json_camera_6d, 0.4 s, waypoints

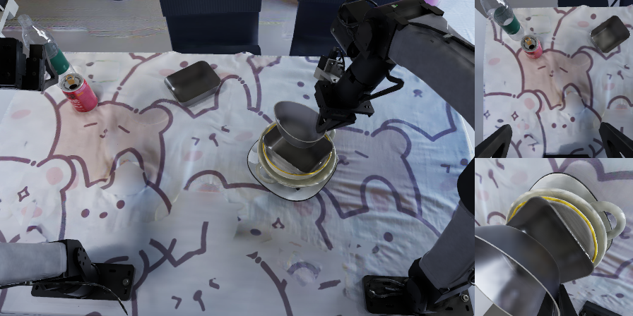R 169 -63 669, -30 53 79, 94 6 32, 5. L -350 -134 550, 5 0 100, 100 3 -5, 92. Camera 737, -2 -46 -89
{"right": {"position": [0.169, -0.063, 0.669], "rotation": [-0.129, -0.843, 0.522, 0.944, 0.057, 0.324], "gripper": 0.005}, "left": {"position": [-0.350, -0.134, 0.550], "rotation": [0.031, -0.999, -0.005, 0.998, 0.032, -0.047], "gripper": 0.092}}

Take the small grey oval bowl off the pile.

{"right": {"position": [0.174, -0.059, 0.659], "rotation": [-0.127, -0.827, 0.548, 0.949, 0.059, 0.309], "gripper": 0.000}, "left": {"position": [-0.350, -0.134, 0.550], "rotation": [0.032, -0.999, -0.005, 0.998, 0.032, -0.047], "gripper": 0.092}}
